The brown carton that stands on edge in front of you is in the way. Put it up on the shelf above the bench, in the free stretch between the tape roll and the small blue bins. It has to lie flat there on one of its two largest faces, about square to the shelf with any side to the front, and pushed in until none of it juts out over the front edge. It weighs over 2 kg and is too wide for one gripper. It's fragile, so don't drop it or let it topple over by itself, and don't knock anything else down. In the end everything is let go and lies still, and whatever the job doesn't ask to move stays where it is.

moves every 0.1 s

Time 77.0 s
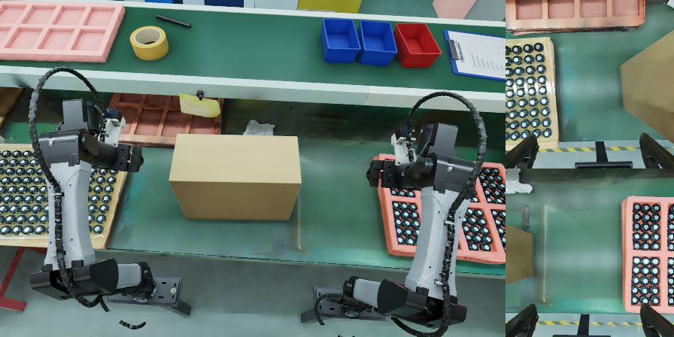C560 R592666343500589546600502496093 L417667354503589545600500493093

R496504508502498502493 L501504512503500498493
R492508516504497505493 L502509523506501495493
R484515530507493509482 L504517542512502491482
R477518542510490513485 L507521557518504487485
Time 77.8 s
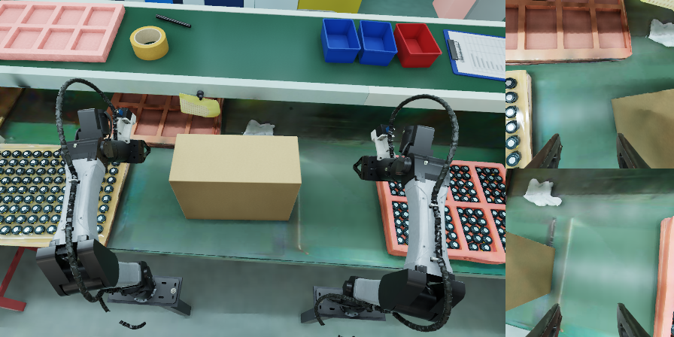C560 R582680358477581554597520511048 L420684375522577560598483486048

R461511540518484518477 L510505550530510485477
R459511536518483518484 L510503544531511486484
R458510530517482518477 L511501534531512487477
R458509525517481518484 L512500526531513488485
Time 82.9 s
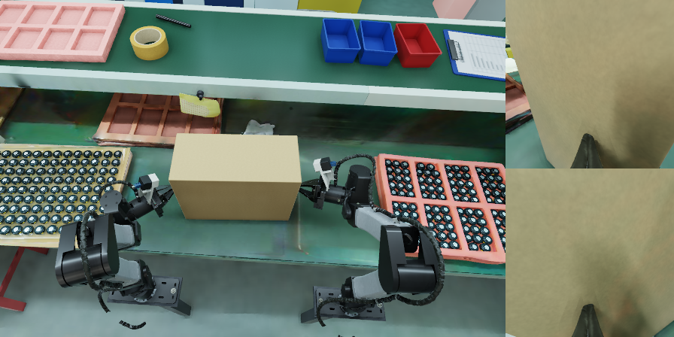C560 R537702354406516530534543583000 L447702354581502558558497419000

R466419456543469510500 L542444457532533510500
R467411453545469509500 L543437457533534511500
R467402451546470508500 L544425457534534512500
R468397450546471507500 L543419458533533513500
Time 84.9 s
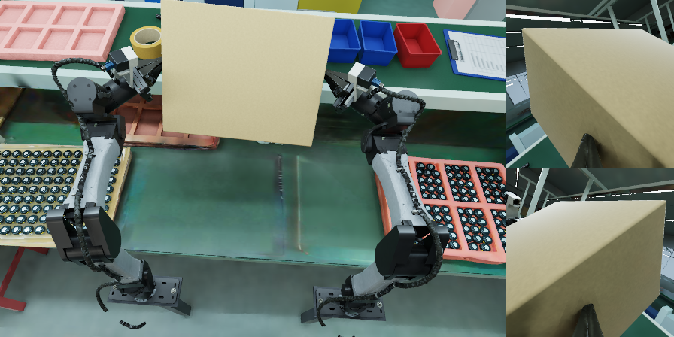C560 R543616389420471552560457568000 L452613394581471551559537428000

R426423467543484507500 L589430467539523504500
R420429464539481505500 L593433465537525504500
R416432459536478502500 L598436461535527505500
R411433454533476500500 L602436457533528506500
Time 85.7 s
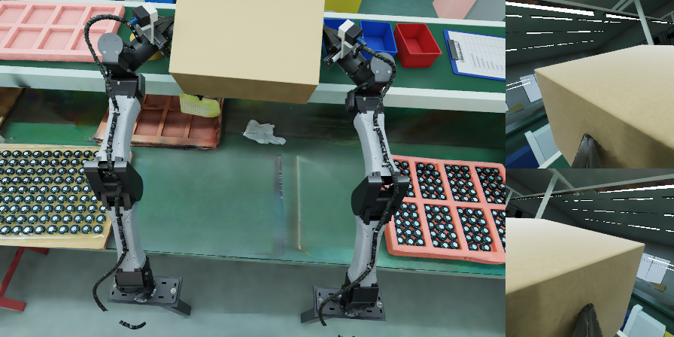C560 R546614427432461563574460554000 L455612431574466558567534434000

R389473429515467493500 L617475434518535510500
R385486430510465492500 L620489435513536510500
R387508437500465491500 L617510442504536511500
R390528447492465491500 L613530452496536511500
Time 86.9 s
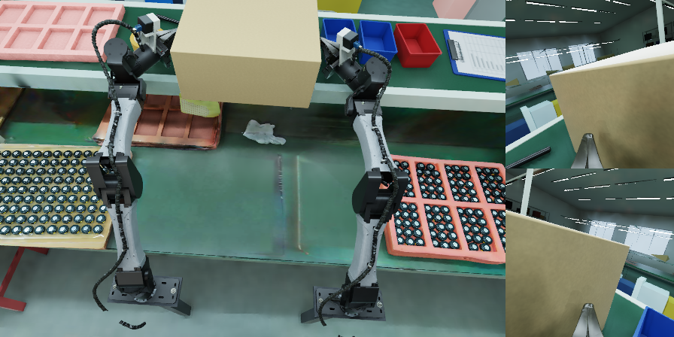C560 R551631435437473572577472557000 L450628439572477566570523432000

R509502502497501502500 L499511507497501499500
R504500502 L502511507497501498500
R503500501 L503511507497501498500
R503499501 L503510508497501498500
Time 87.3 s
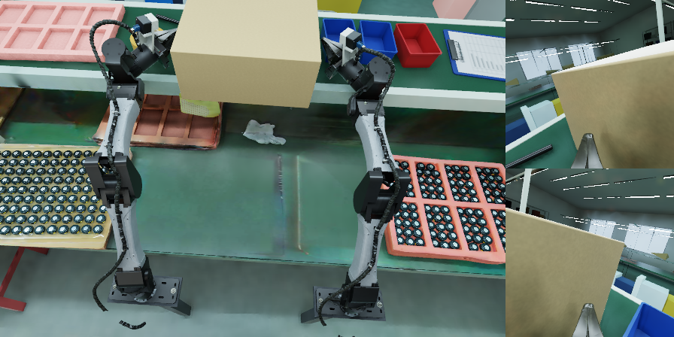C560 R553631435437474573577473558000 L449628439572478566569523432000

R504499501 L503510508497500498500
R504499501 L503510508497500498500
R503499501 L503510508497500498500
R503499501 L502510508497500498500
R503499501 L502510508497500498500
R504499501 L502510508497500498500
R504499501 L503510508497500498500
R503499501 L503509508498500498500
R503499501 L502508507
R503499501 L501506506
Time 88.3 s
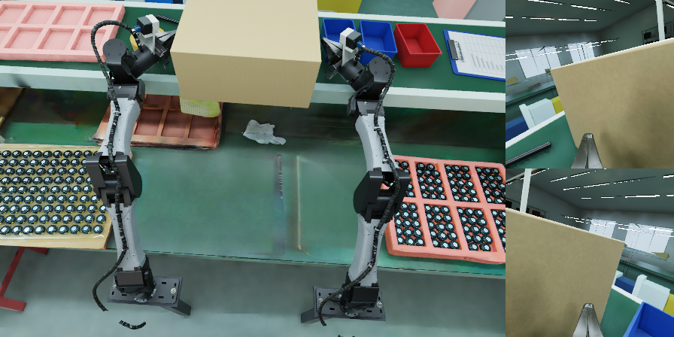C560 R553631435437474573577474558000 L449630440572478566569522431000

R503499501 L501504505
R503499501 L501504505
R503498501 L501504505
R503497501 L501504505
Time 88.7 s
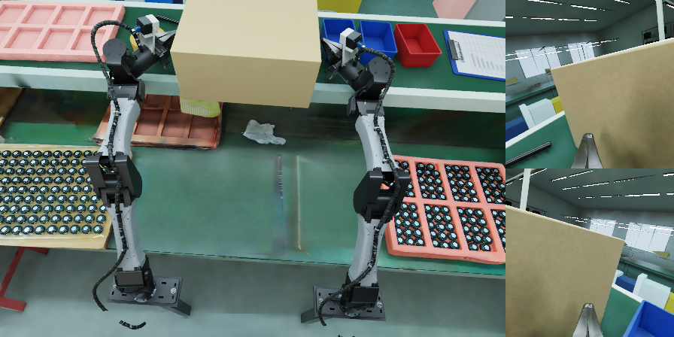C560 R553632435437474573577475558000 L449630440572478566569522431000

R503497500 L501504505
R503497500 L501503505
R503497500 L501501503
R503496500 L501496501
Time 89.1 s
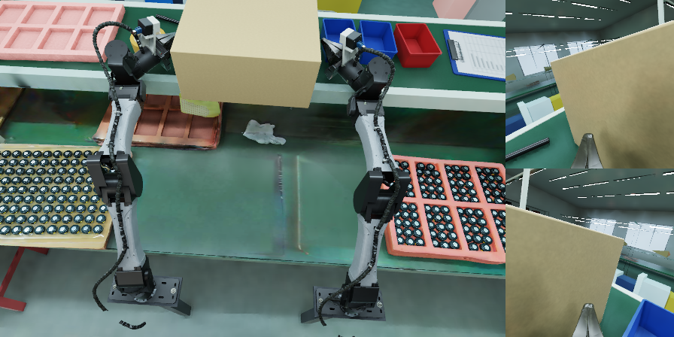C560 R553632436437474573578475558000 L449632441572479566569520431000

R503496500 L501495500
R503496500 L501495500
R503496500 L501495500
R503496500 L501495500
R503496500 L501495500
R502496499 L501495499
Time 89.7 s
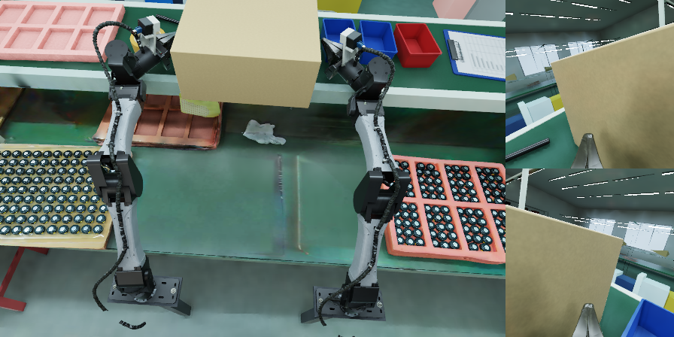C560 R553632436437474574578476558000 L450632441572479566570520431000

R502496499 L501496499
R501496499 L500497499
R502497499 L500497499
R501497499 L500497499
R502498486 L498500488
R501500473 L496501476
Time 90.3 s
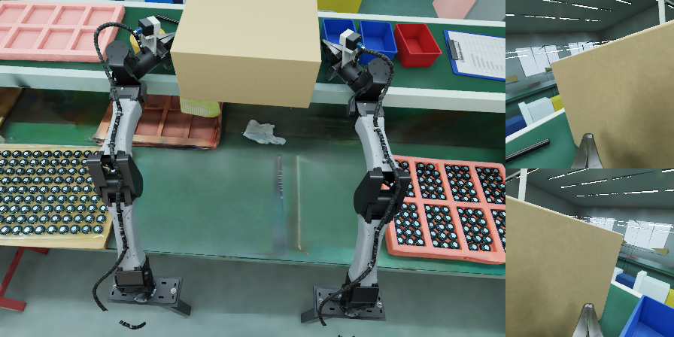C560 R553636435438477575578478558000 L450634441572479567570519431000

R502499451 L493503456
R502484433508500500500 L490494437
R500481422510500499500 L489485424506500501500
R500483422512500499500 L488486422507501502500
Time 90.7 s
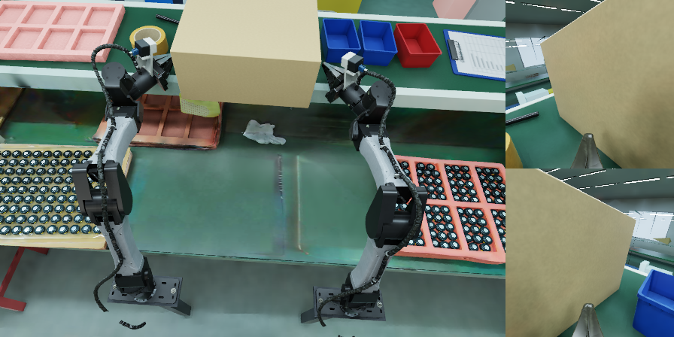C560 R553639416439480576579482559000 L447639425570482569571514431000

R498487424510501499500 L490487422507500501500
R497491427509502499500 L494490421506499501500
R490495430505506500500 L503495422504494501500
R482497432502509501500 L509497423501490500500
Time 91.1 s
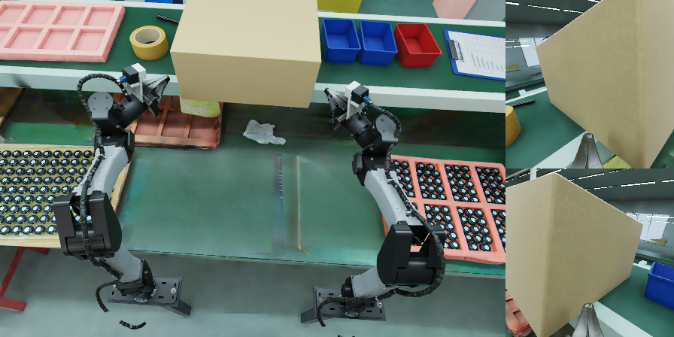C560 R551641392441479578581482556000 L445641402568482571574513434000

R471499446498514502500 L520498437498484500500
R467503463494518502500 L529502453495480499500
R465510487489523502500 L534509476491476498500
R468518503485526502500 L530520494486472498500
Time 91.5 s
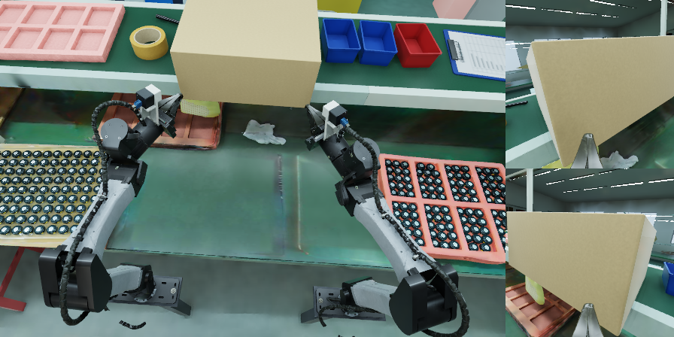C560 R535639377450479584587487548000 L459636384558480579581510443000

R471520519483528502500 L525524513483468498500
R474511528485529502500 L521523521483466499500
R484504536488526502500 L509513530487468500500
R493503538490522502500 L498507535490472501500
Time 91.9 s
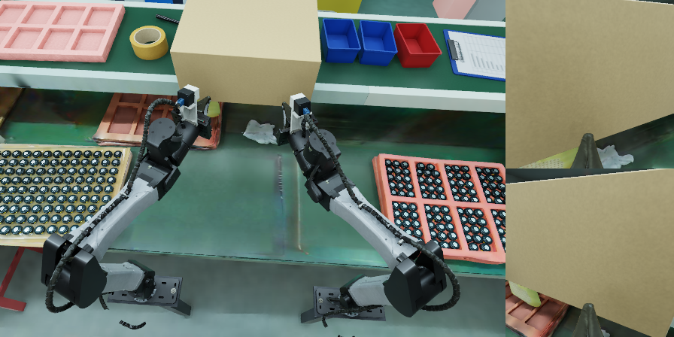C560 R523642385471493595596495529000 L474642389538493592592501462000

R505504534493517501500 L485506531493478501500
R507504527496511501500 L482505523496485502500
R508508530497507500500 L482507524497490502500
R510510539497506499500 L481512533496491502500
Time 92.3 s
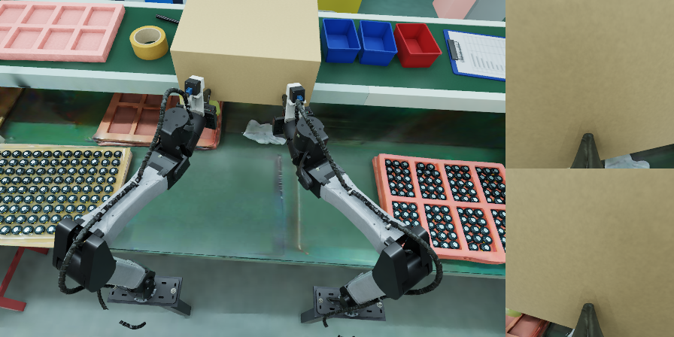C560 R524644393481497598598496518000 L473643397526497596596501474000

R511510546498505499500 L480514542496492502500
R513516550497505498500 L479520543495492502500
R513516548497505498500 L480520540495494502500
R513517548496505498500 L481521539494494503500
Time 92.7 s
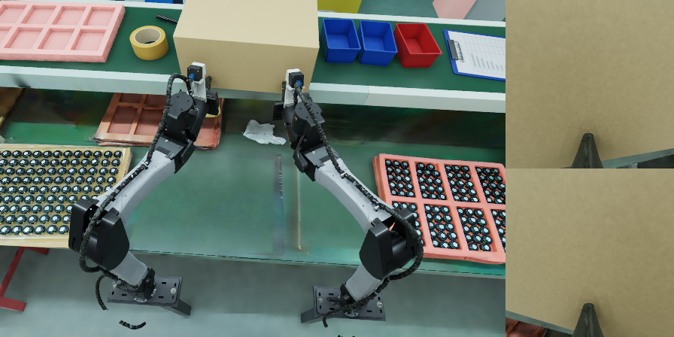C560 R524643404483497598598497517000 L472642408523496597597501477000

R513518548496504498500 L481521538494495503500
R513519548496504498500 L482521538494495503500
R513520547496504498500 L482522537493496503500
R513521547495504498500 L482522538493496503500
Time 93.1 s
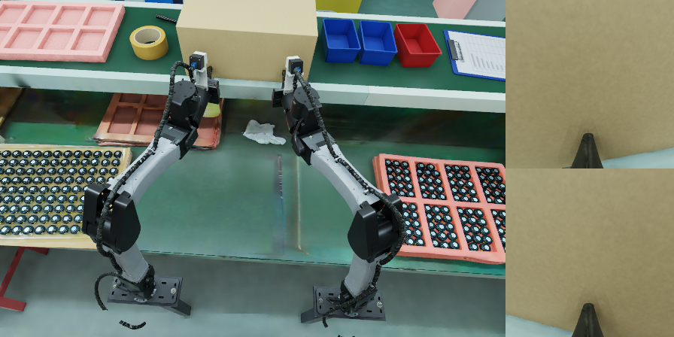C560 R525643416484497599599497516000 L472643419522495597597501478000

R504510524498500499500 L490512517495499502500
R495499501500496500500 L497501495498502501500
R495499476500496500528 L498500471498502501528
R496499459500497500528 L497500454498502501528
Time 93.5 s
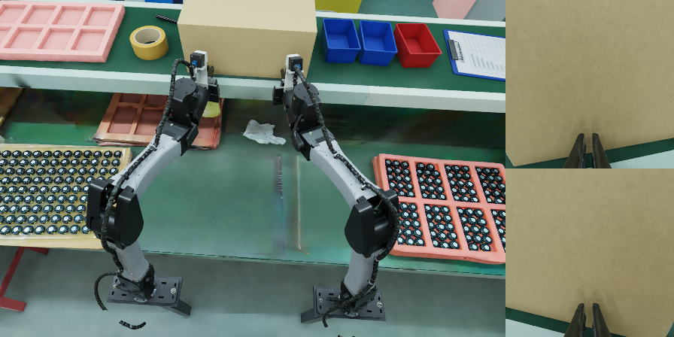C560 R526647417484500599599497516018 L472646420522499598597501478018

R498493444502497500540 L496494439500502501540
R496479436505498502534 L498483431503501500533
R497473442507498503540 L497482438504501499540
R499475452508500503539 L495486448503500499539
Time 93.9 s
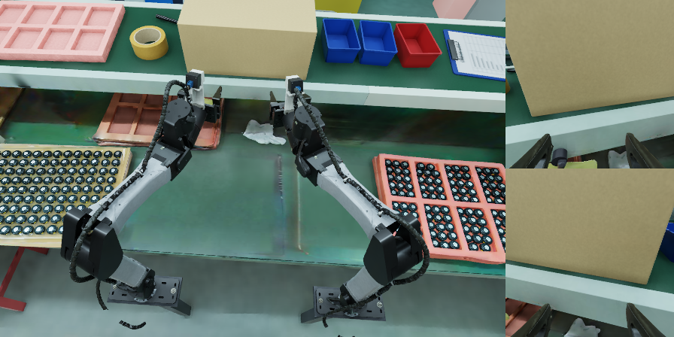C560 R525647398481502598598496519076 L472644400525498597597501475076

R500482472507500503525 L494494469502499500525
R499489487505500502508 L495500484500499501508
R499491497504500501500 L496502493
R498491498504500501500 L496503494
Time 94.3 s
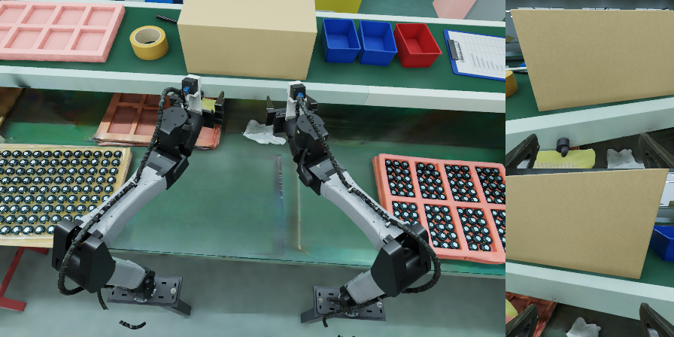C560 R525645393482500598598497518092 L471642396524497597597501476092

R497491498504499501500 L497502494
R497491498504499501500 L497502494
R496491497504499501500 L497502494
R496491497504499501500 L497502494
R496491497504498501500 L497502494
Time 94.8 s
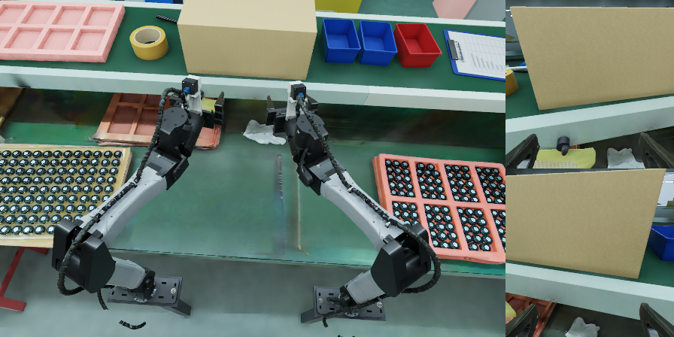C560 R525645393483500599598497517092 L471643396524498597597501476092

R496491497504498501500 L498500494
R496491497504498501500 L498497495
R496491497504498501500 L499496497
R496491497504498501500 L500498498
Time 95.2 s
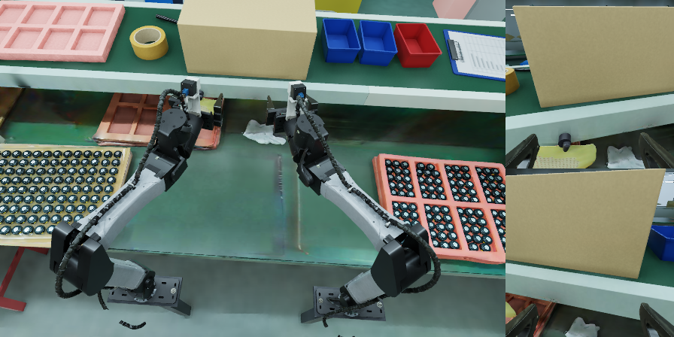C560 R525645393483500599599497517092 L470643395524498597597501476092

R495491497504498501500
R496492497503498501500
R496494498503498501500
R497495498
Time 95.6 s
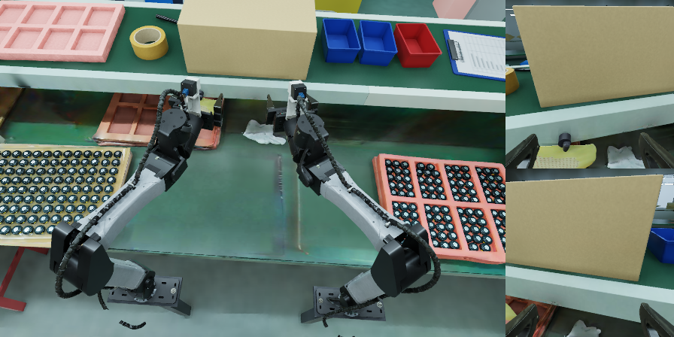C560 R525644393483498599599497517092 L470643395524498597597501476092

R497495498
R497496498
R497496498
R497497498
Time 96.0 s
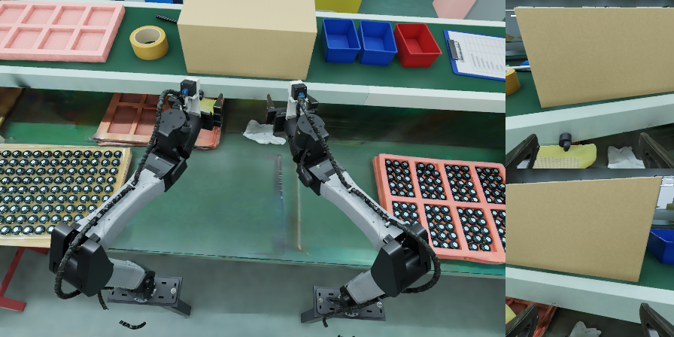C560 R525644393483497598599498517092 L470643394524498597597501476092

R497497498
R497497498
R497497498
R497497498
R497497498
R498497498
R499498499
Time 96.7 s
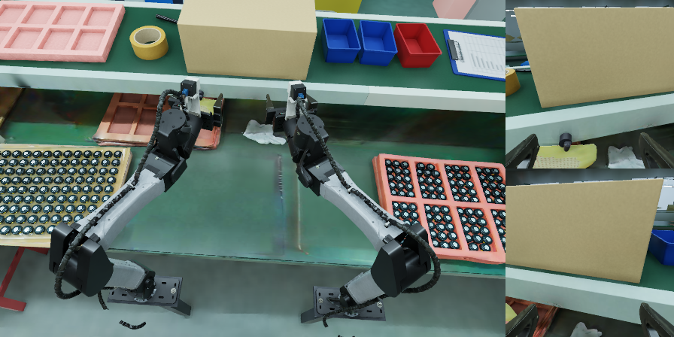C560 R525643393482497598598497518092 L470643394524498597597501476092

R499498499
R500498499
R500498499
hold
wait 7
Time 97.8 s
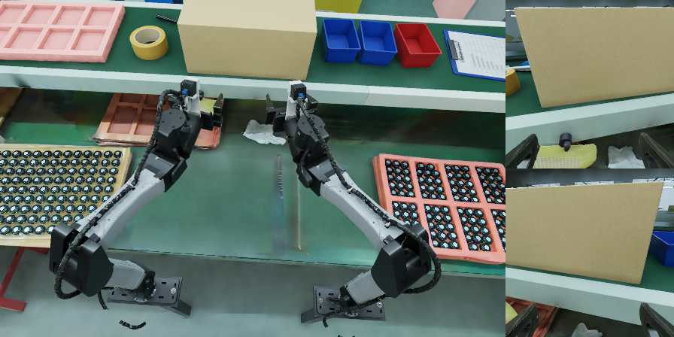C560 R525643393482496598598497518092 L470643394524498597597501476092

hold
hold
hold
hold
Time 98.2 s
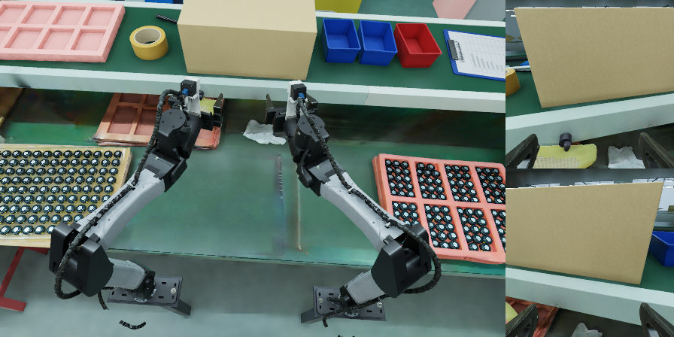C560 R525643393482496598598497518092 L470643394524498597597501476092

hold
hold
hold
hold
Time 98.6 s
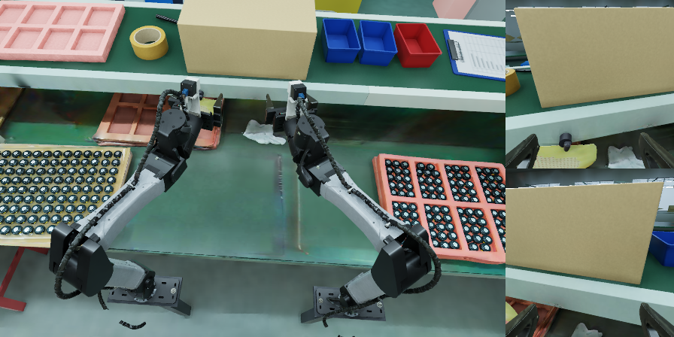C560 R525643393482496598598497518092 L470643394524498597597501476092

hold
hold
hold
hold
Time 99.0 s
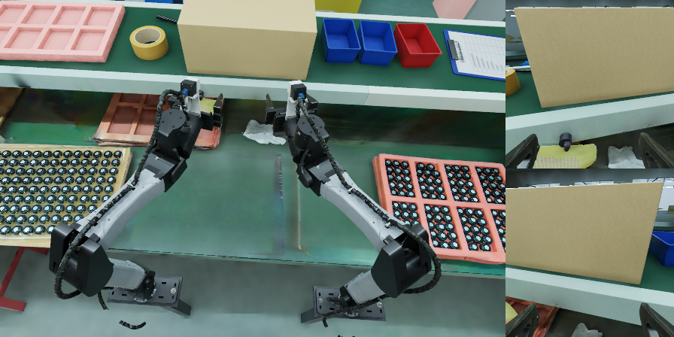C560 R525643393482496598598497518092 L470643394524498597597501476092

done
